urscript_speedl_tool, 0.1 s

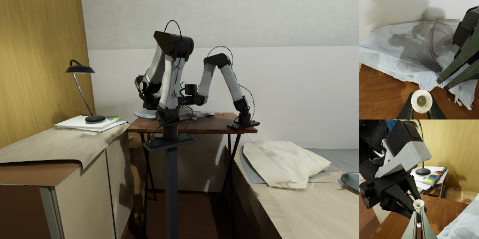R -95 142 972, -94 3 -34, -34 3 94, 7. L -129 172 958, 21 52 83, 97 -2 -23, 19. Camera 262, 0 24 97, 100 0 0

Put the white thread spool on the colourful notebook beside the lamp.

speedl(in_tool([-0.002, -0.001, -0.023, 0.01, 0.03, 0.05]), a=5) # right
rq_move(237) # right
speedl(in_tool([0.000, 0.000, 0.000, 0.00, 0.00, 0.00]), a=5) # left
rq_move(222) # left
